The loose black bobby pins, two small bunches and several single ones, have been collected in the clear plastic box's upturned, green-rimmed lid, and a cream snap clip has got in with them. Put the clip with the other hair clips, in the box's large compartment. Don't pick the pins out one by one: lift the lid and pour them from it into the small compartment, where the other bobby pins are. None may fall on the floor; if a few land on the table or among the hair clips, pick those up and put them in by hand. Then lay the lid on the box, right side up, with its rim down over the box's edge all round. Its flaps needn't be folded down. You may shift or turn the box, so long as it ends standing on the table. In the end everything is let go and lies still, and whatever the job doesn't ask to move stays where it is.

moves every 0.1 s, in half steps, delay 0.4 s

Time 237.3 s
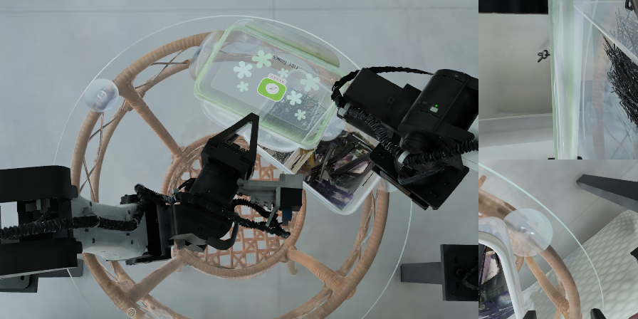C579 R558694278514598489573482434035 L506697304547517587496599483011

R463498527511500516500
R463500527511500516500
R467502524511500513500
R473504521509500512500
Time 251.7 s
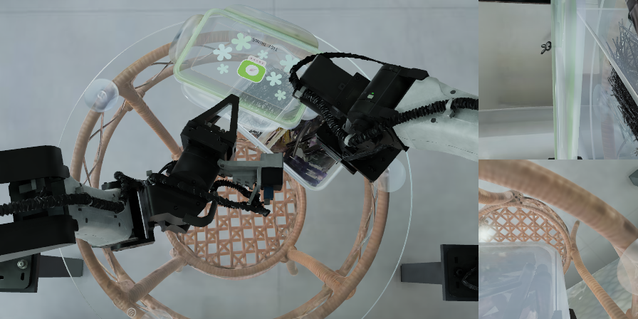C579 R541713291500600497574498433003 L500696310545514588498599485010

R493508512504506500500 L495522497498502511490
R491508511505506499500 L495520497497502510490
R492508509505504499500 L494520499497502510490
R491508511505504499500 L495520497497502510490
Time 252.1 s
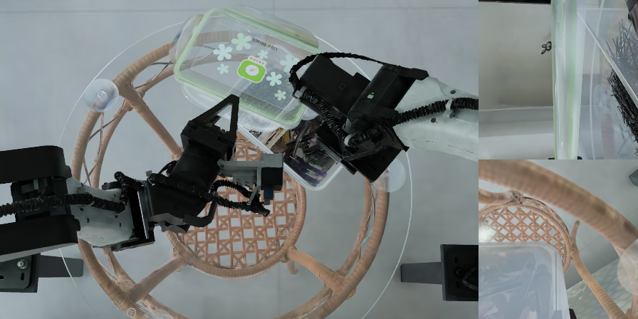C579 R541713291500600497574498433003 L500697310545514588499599485010

R493508512504506500500 L495518497497502510490
R493508512505506499500 L496518495497502510490
R497502510505504499506 L495518497497502510490
R503498507504502498506 L495518497497502510490
R510490506502500497509 L495518497497502510490
R517480503500498496507 L495518497497502510490
R519480500500496496507 L495516497497502510490
R519478500500496496500 L495516497497502510490
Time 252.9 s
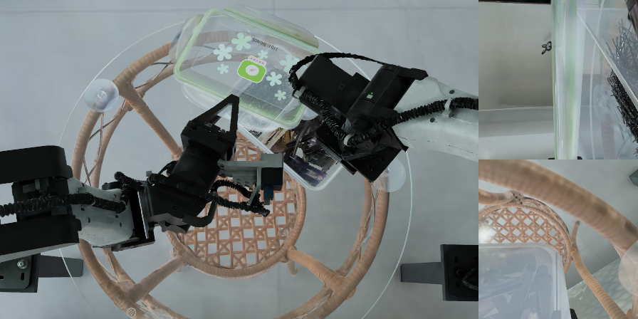C579 R540713292500600497574498433005 L500697310545514588499599485010

R516480500 L495516497497502510490
R514482499 L495516497497502510490
R513484498 L495514497497502510490
R514486497 L495514497497502510490
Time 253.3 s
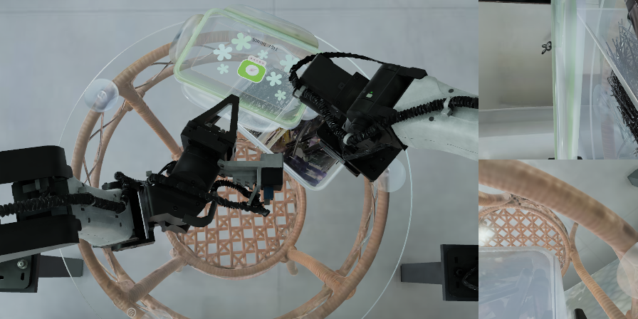C579 R541713292501600496574497433015 L500697310545514588499599485010

R514488497 L495514497497502510490
R514492497 L495514497497502510490
R514494497 L495514497497502510490
R513496498 L495512497498502508490
R510496499 L495512497498502508490
R509498501 L495512497497502510490
R509498501 L495512497497502510490
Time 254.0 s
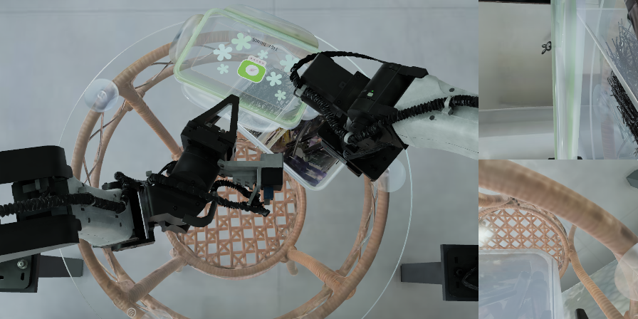C579 R542713292501600496574497433016 L500697310545514588499599485010

R509500501 L495512497497502510490
R509500501 L495510497498502508490
R512498500 L495510497498502508490
R512498500 L495510497498502508490
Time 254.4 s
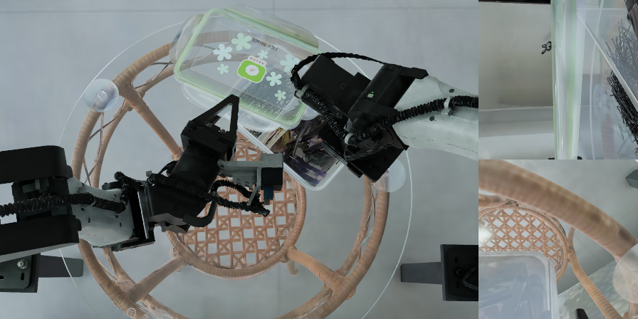C579 R542714291501600496574497433016 L500697310545514588498599485010

R513498498 L495510497498502508490
R512498500 L495508497498502508490
R510496499 L495508497498502508490
R506496501 L495508497498502508490
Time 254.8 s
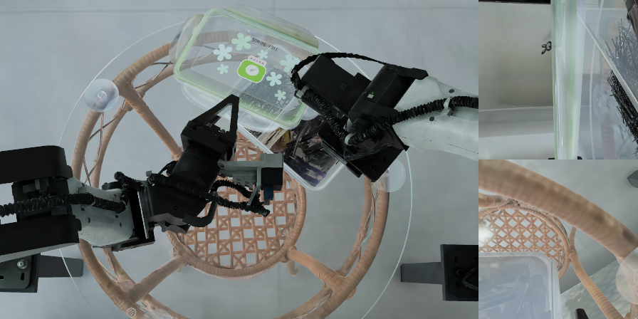C579 R541714292500600496574497433016 L500697310545514588498599485010

R505496499 L495508497498502508490
R505496499 L495508497498502508490
R504496498 L495506497498502508490
R504494498 L495506497498502508490
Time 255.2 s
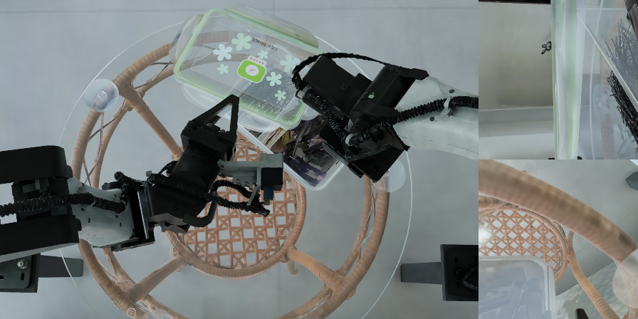C579 R542714292501600497575497434016 L500697310545514588498599485010

R501494498 L495506497498502508490
R501494498 L495506497498502508490
R501494498 L494504499498502508490
R501494498 L495504497498502508490
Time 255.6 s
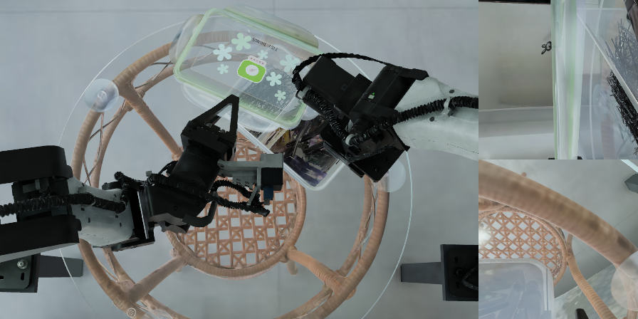C579 R543714292502600497575496434016 L500697310545514588498599485010

R501496498 L495504497498502508490
L495504497498502508490
L495504497498502508490
L495502497498502508490
R501500498500500500507 L495502497498502508490
R501500498500500500507 L495502497498502508490
L495502497498502508490
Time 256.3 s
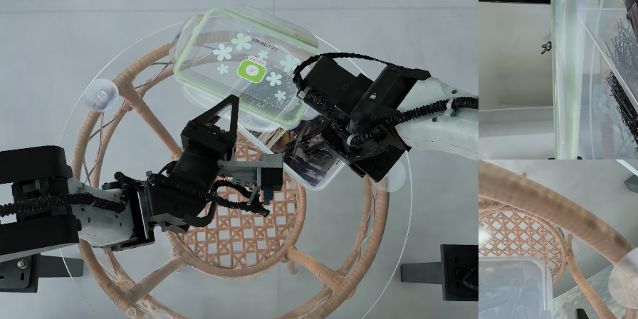C579 R543714292502600497575497434016 L500697310545514588498599485010

L495502497498502508490
L495500497498502508490
L495500497498502508490
R496500502 L494500499498502508490
R495500504 L494500499499502506490
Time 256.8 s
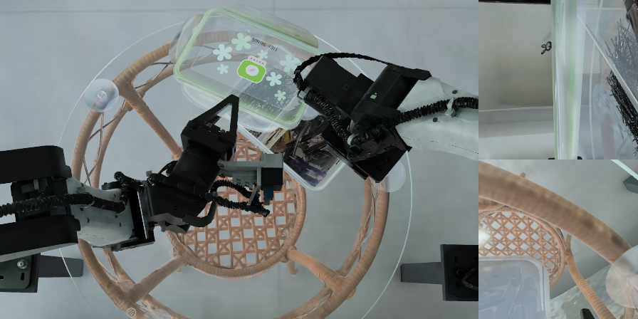C579 R543714291502600497575496434022 L500697310545514588498599485010

R494500506 L495500497499502506490
R491500506 L498500496499502506490
R491500506 L497500498499502506490
R491500506 L497500498499502506490
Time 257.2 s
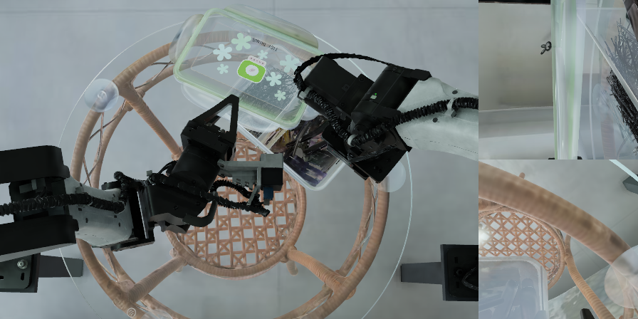C579 R543714291502600497575496434022 L499697310545514588498599485010

R491502506 L497500498499502506490
R491502506 L497500498499502506490
R491504506 L497500498499502506490
R492506505 L497500498499502506490
R492506505 L498500496499502506490
R492508505 L498500496499502506490
R492510505
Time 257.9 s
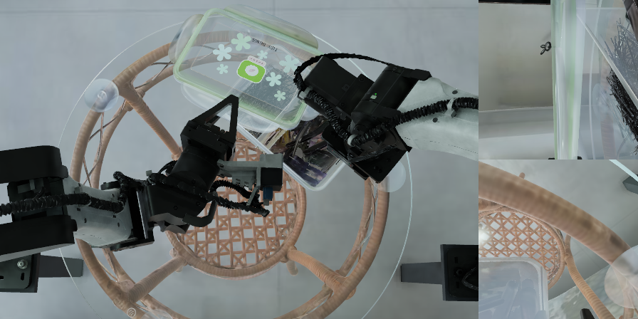C579 R543714291502600497575496434022 L499697310545515588497599485010

R492510505
R492510505
R492510505
R492510505
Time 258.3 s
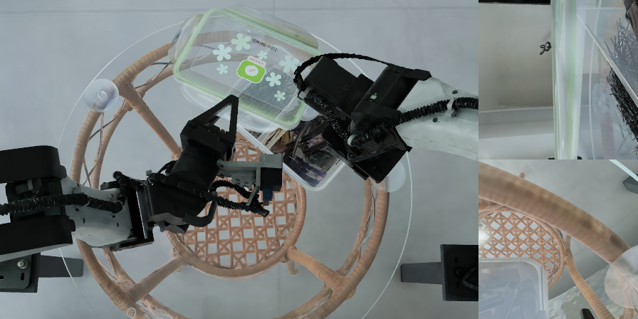C579 R543714291502600497575496434022 L499697310545515588497599485010

R494510506
R495508504
R496506502
R496504502
R496504502
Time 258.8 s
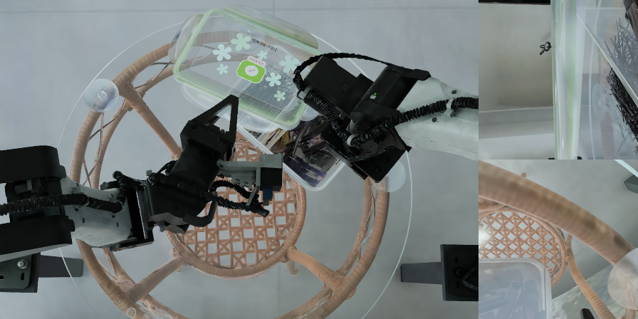C579 R543714292502600497575497434022 L499697310545515588497599485010

R496504502
R496504502
R499502502
R500502500499500497500
R503502499
R505502496
R508502495498500496500
R510502495
R510502495
R509502494
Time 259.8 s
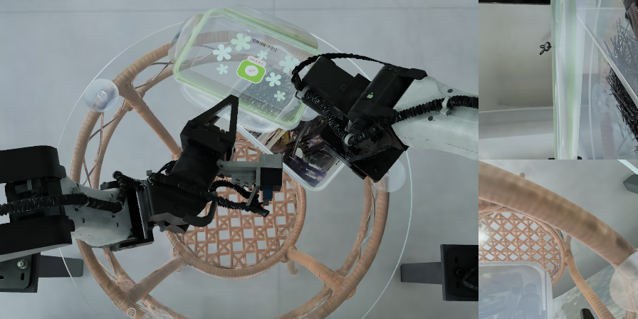C579 R543715292503600497575496434022 L499697310545515588497599485010

R509502494
R509502494
R509502494 L497498498
R509502494
R509502494
R509502494
R509502494
R509502494498500496487
R509502494498500496487
R512502491496500495494
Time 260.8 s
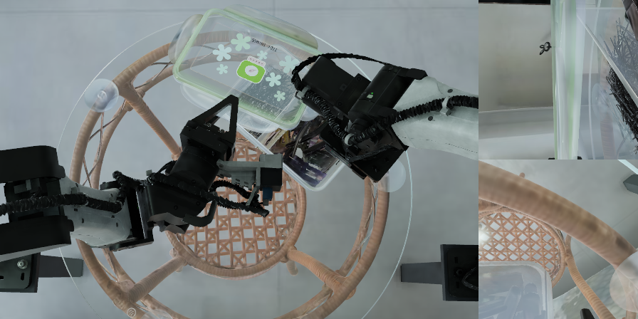C579 R543715292503600497575496434022 L499697310545515588497599484010

R516502489495500492500
R516502489495500492500
R514502488495500492500
R516502489495500492500
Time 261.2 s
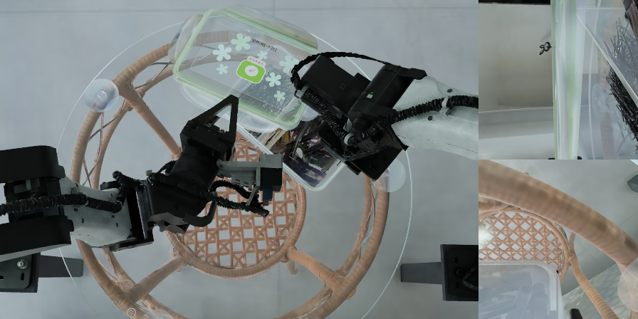C579 R542715292501600498575497434009 L499697310545515588497599484010

R515502490495502492500
R515502490497502493500
R515502490496500495500
R515502490496500495500
R515502490496500495500
R513502489496500495500
R513502489496500495500
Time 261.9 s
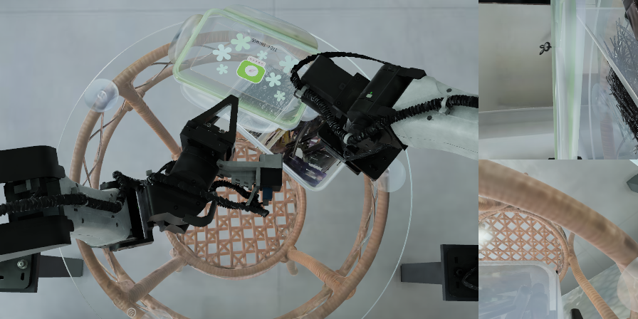C579 R542715292502600497575497434010 L499697310545515588497599484010

R512494491
R510484492498500496500
R506476494
R502470497500500500500 L496498500
R496474502 L495500501
R491478506505500508500 L493500503
R488480509506500509500 L493500503502496504490
R488484509506500509500 L493500503502496504490
R488486509506500509500 L495500501
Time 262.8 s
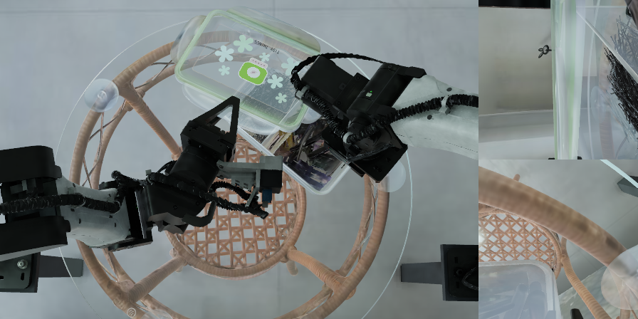C579 R544714291505600495575493434010 L500696310547516587496599483010

R487488511506500509500 L495500501
R487490511506500509500 L495500504
R487492511506500509500 L495500504
R487494511506500509500 L495500504
R484496511506500509500 L496500502
R484496511506500509500 L496500502
R484496511506500509500 L496502502
R486496512506500509500 L496500502
R486496512506500509500 L496502502
R486496512506500509500 L496500502
R485496510506500509500 L495500504
R485496510506500509500 L495500504
R485496510505500508500 L496500502
R487494511505502508500 L496500502
R487494511505502508500 L496502502
R486494508505500508500 L495502504
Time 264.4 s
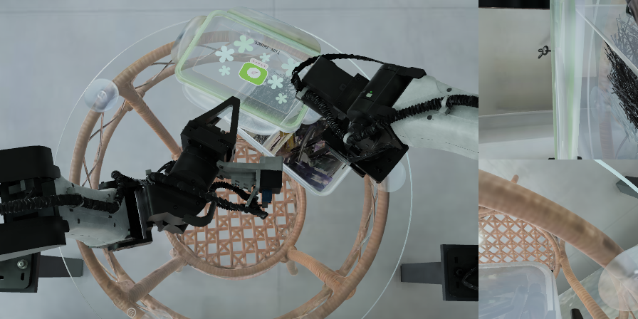C579 R544714291506600495575493434010 L500696310547517587496599483010

R489494507503500507500 L496502502
R491494506 L496502502
R491494506 L496502502
R491494504 L496502502
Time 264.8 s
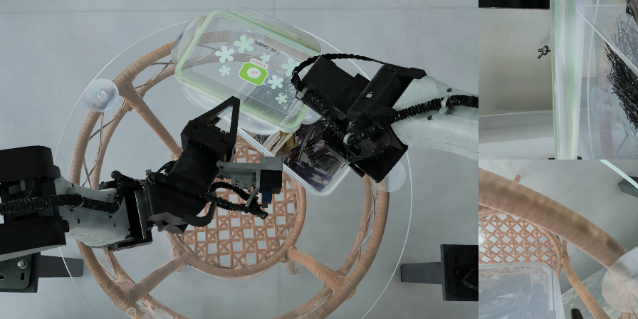C579 R544715291505600496575494434010 L500696310547517587496599483010

R491494504 L496502502
R493496503 L496500502
R493498503
R495498501
R496498500
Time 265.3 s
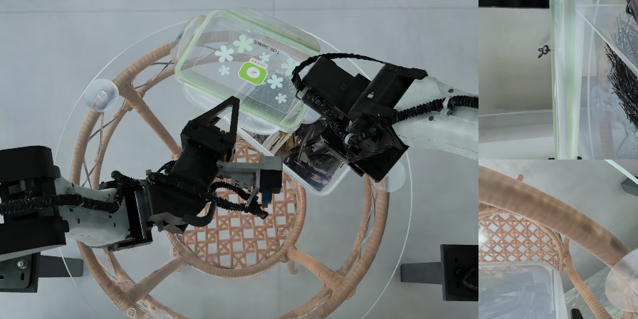C579 R543714292504600497575495434010 L500696310547516587496599484010

R496498500
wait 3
L497500501
R500498500500500500513
R504498498500500500513 L497500501
R505500496500500500507 L500498500
R508500495
R509502494 L504498498
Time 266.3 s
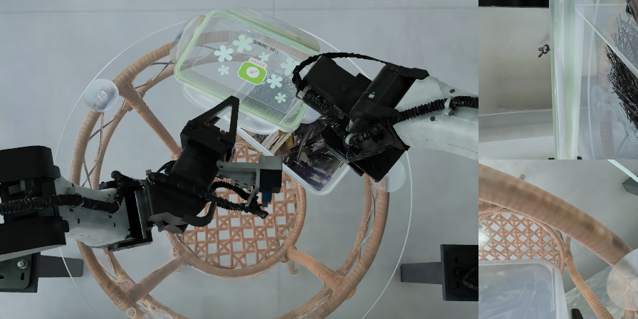C579 R543714292503600497575496434013 L499696310546516587496599484010

R509504494 L504498498
R511506493 L504498498
R511508493 L504498498
R511508493
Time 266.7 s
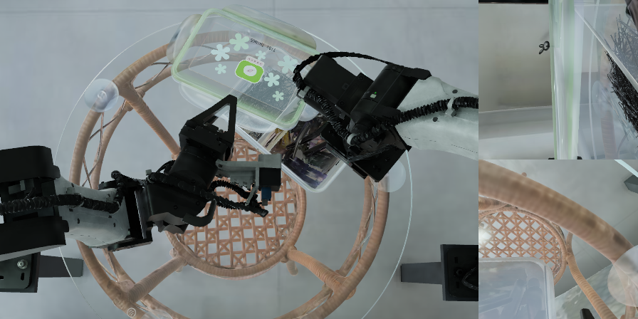C579 R543713292502600497575497434022 L499696310545516588495599484010

R511510493
R510510495
R509508494
R509506494
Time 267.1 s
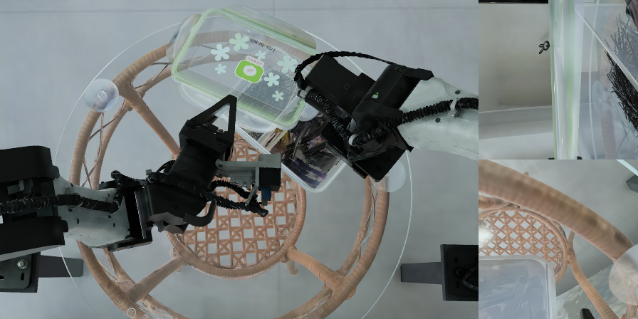C579 R543713292501600498575498434022 L499696310545516588495599484010

R509508494
R508508495 L503500499
R508508495
R508506495
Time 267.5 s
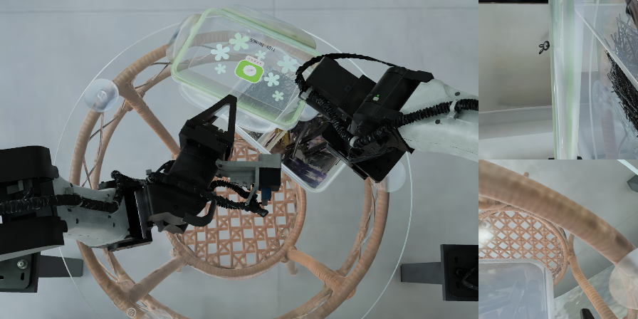C579 R543714292501600498575498434022 L499696310545516588495599484010

R508506495
R509506496
R509506496
R508506495
R508506495
R508506495
R508506495
R508506495 L503502499
R507506497
R507504497
R507504497
R505502496
R504502498
R504502498
R505502499
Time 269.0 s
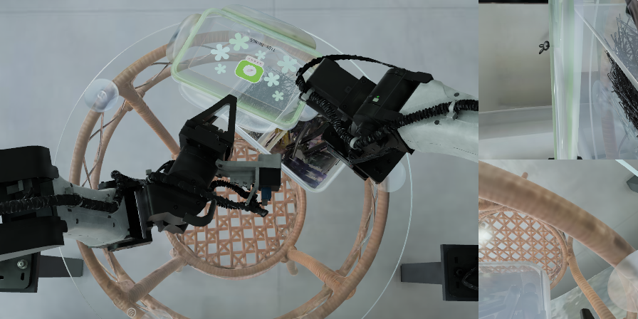C579 R543715291501600498575498434022 L499696310545516588495599484010

R504502498
R504502498
R504502498
R504502498
R504500498
R504500498
R504500498
R504500498 L500502500
R504500498
R504500498501500498493
R504500498501500498493
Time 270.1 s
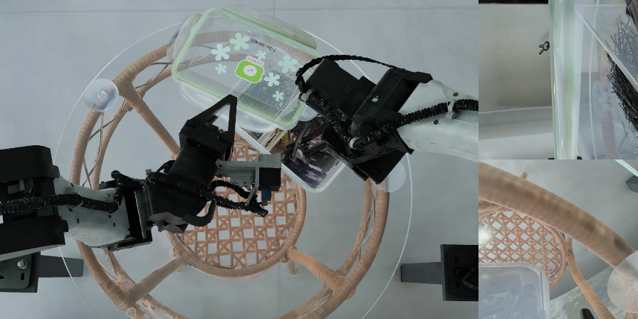C579 R543715291501600498575498434022 L499696310545516588495599484010

R504500500
R505500499
R505500499
R505500499
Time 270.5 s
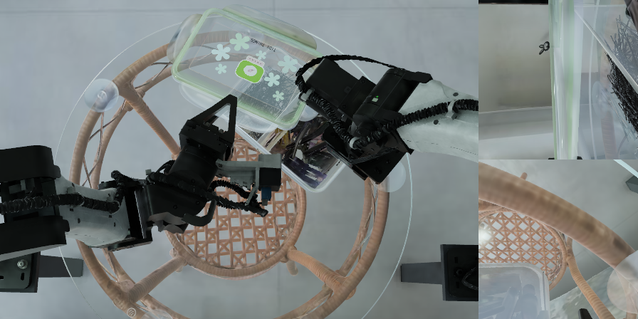C579 R543715291501600498575497434018 L499696310545516588495599484010

R504500500
R504500500
R504500498
R504500498
R505500499
R504502500
R504502500
R504500498
R504500498
R505502499498502499506
R504500500498502499506
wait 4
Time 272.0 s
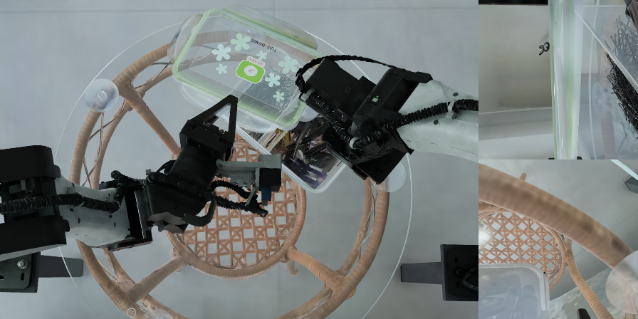C579 R544715291502600497575497434020 L499696310545516588495599484010

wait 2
R498496499
R498490499
R497484501502498501500
R497478501
R497476501
R497474501
R499476502
R497478501
R497482501
R497484501
R497486501
R497488501
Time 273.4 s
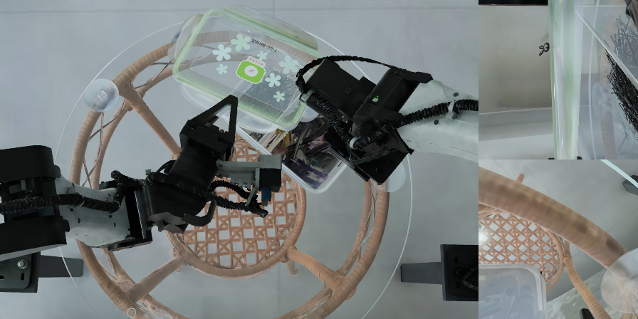C579 R544715291503600497575496434022 L499696310546516587495599484010

R497490501
R497494501
R497492501
R497492501
R497492501
R497494501
R497492501
R497492501
R497494501
R496494500
R495494501
R495494501
R495494501
R495494501
R495494501
R495496501
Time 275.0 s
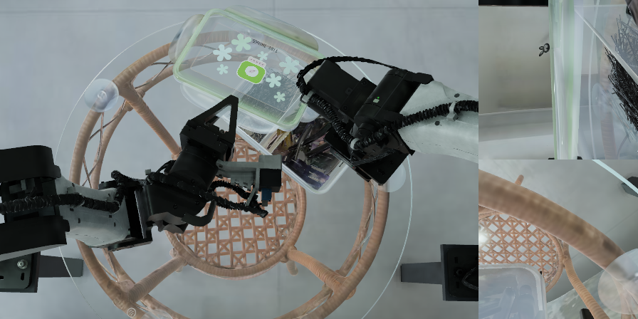C579 R545714291503600498575496434022 L499696310546516587495599484010

R493496500
R495498501
R495498501
R495498501
R495498501
R495498501
R495498501
R495498501
R495498501
R495498501
R495498501
R495498501499500502507
R495498501499498502507
R492498502
R490498505 L497500501
R490498505
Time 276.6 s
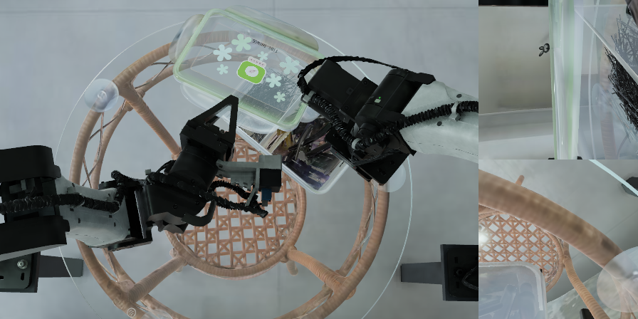C579 R545714291503600498575496434024 L499696310546516587495599484010

R491500506
R495502504
R496502502 L500498500
R498504503
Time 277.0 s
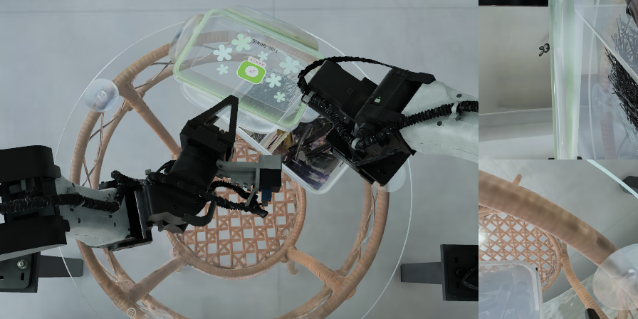C579 R545714290503600497575495434029 L499696310546516587495599484010

R498506503
R498506503
R499508502
R499510502
R499512502
R499512502
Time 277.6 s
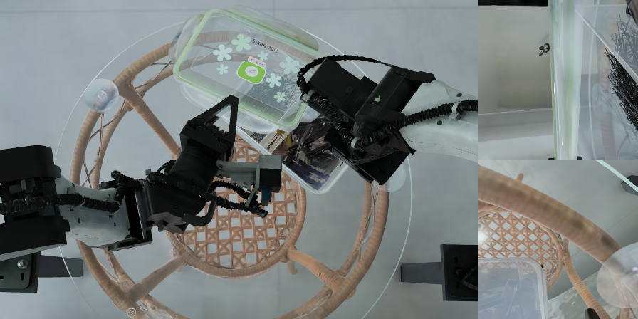C579 R544713291503600497576496435029 L499696310546516587495599484010

R500514500
R500514500
R500514500 L500496500
R500514500
R500514500
R500514500
R500512500
R499510502 L500496500
R499506502 L500496500
R499506502 L500496500
L500496500
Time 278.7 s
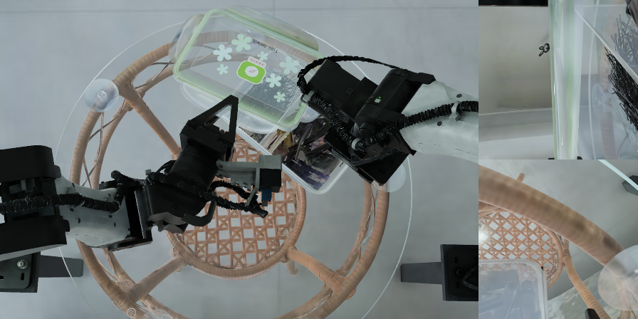C579 R544714291502600497576497435029 L499696310546516587495599484010

L500496500
L500496500
L500496500
L500496500
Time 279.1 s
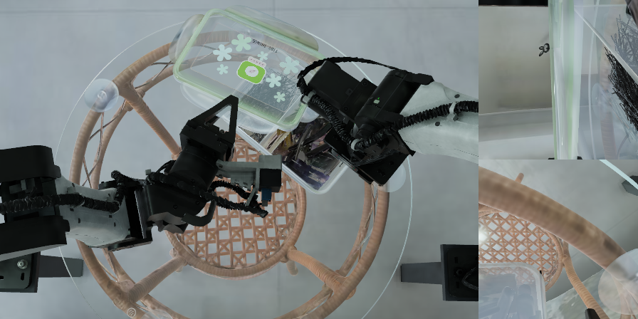C579 R544715290503600497576496435029 L499696310546516587495599484010

R503500499 L499496502
R505500496499502497500 L500496500
R508500495 L500496500
R511500493498502496500 L500494500
R512500491496500495500 L500494500
R513500489496502495500 L500494500
R516500489495502492500 L500494500
R517500487495502492500 L500494500
R517500487494502491500 L500494500
R517500487494502491500 L500494500
R517500487495502492500 L500494500
R517500487495502492500 L500494500
R517500487495502492500 L500494500
R517500487495500492500 L500492500
R517500487495500492500 L500492500
R517500487495500492500 L500492500
R517500487495500492500 L500492500
R516500489495500492500 L500492500
R516498489495500492500 L500492500
R516496489495500492500 L500492500
R516496489495500492500 L500492500
R516494489495500492500 L500492500
R516492489495500492500 L500492500
R516492489495500492500 L500490500
R516490489495500492500 L500490500
R516488489495500492500 L500490500
R516488489495500492500 L500492500
R515486490495500492500 L500490500
R515484490495500492500 L500490500
R515484490495500492500 L500490500
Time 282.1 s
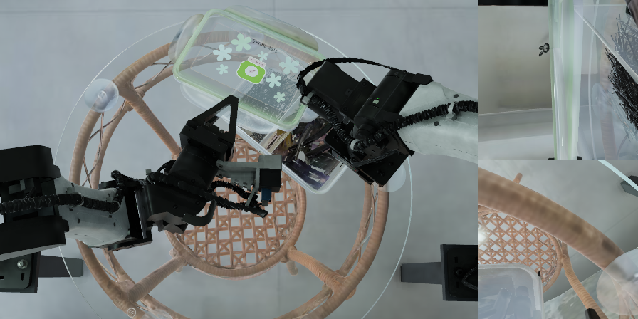C579 R545715290503600497576495435029 L499696310546516587495599484010

R515482490496500495500 L500490500
R515482490496500495500 L500490500
R515480490496500495500 L499490502
R515478490496500495500 L499490502
R515478490496500495500 L499490502
R515476490496500495500 L500490500
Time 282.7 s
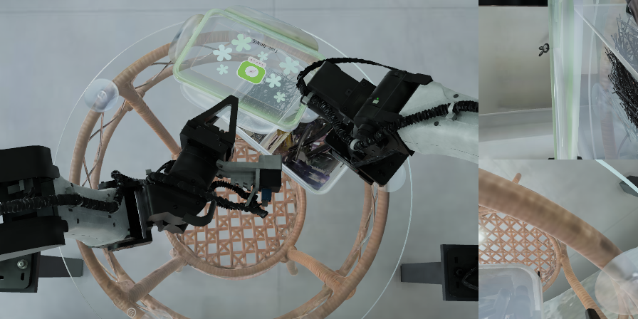C579 R545715290503600496576495435029 L499696310546516587495599484010

R515474490496500495500 L500490500
R515474490496500495500 L499490502
R512470491496500495500 L499490502
R512468491 L499492502
R512468491 L499492502
R511466493 L500494500
R511464493 L500494500
R510462495 L500496500
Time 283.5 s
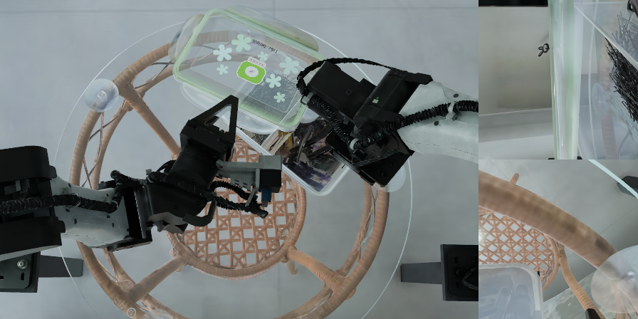C579 R545715290505600496576494435029 L499696310546517587494599484010

R509462494 L499496502
R509462494
R508462495
R508462495
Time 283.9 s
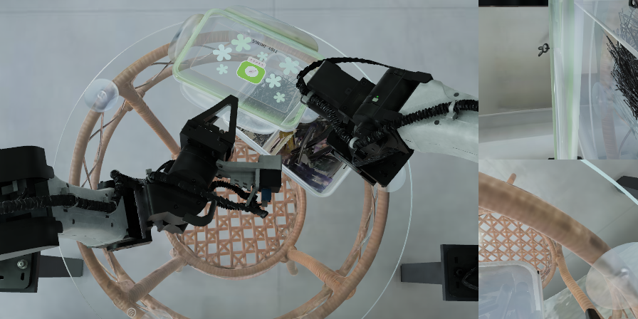C579 R546714289506600495576492435029 L499696310546517587494598484010

R508462495
R508460495
R508460495
R508460495
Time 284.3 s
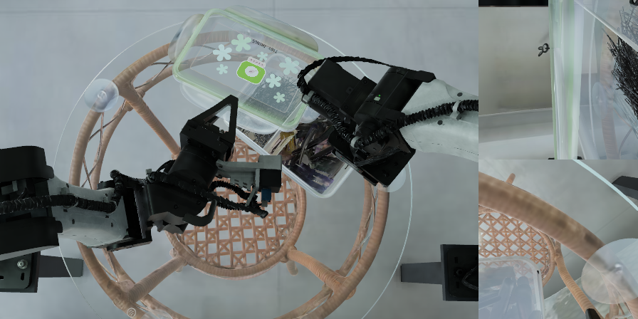C579 R546713289506600494576492435029 L499696310546517587493598484010

R507464497 L500498500
R507466497
R504468498
R504470498 L500500500
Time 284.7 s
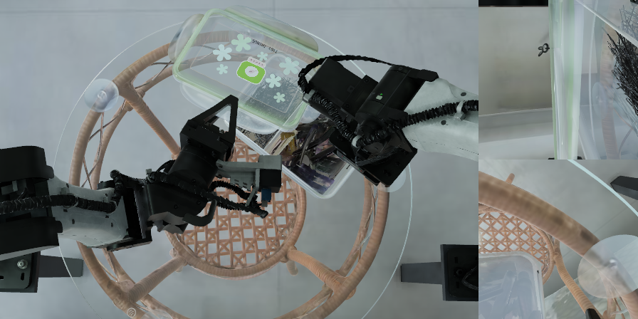C579 R546711289506600494576492435029 L499696310546517587493598484010

R504470498
R504470498
R503474499
R503484499 L502502501
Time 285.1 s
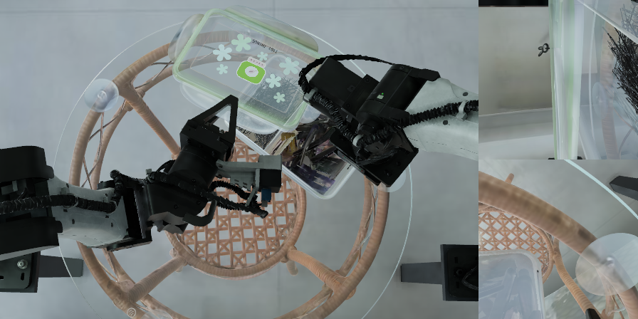C579 R546711289506600494576491435029 L499696310546517587493598484010

R500494500 L502504501
L502506501
L502506501
L502506501
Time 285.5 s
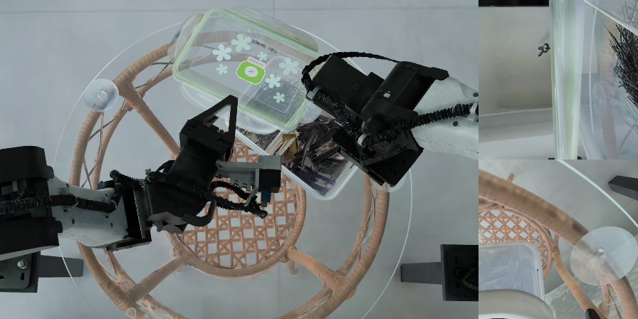C579 R547707288506600494576492435029 L499696310546517587494599484010

L500506500
L500506500
L500506500
hold
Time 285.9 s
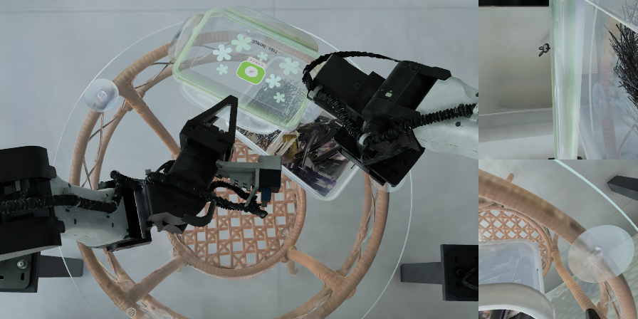C579 R547707288506600494576491435029 L499696310546517587494599484010

hold
hold
R499502502
R500502500 L500504500
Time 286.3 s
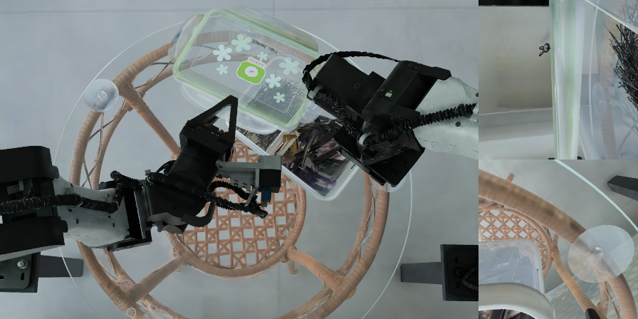C579 R547707288506600494576491435029 L499696310546516587495599484010

R500504500 L500504500
R501504498 L500504500
R503504499
R503506499
R504506498
R504506498 L500504500
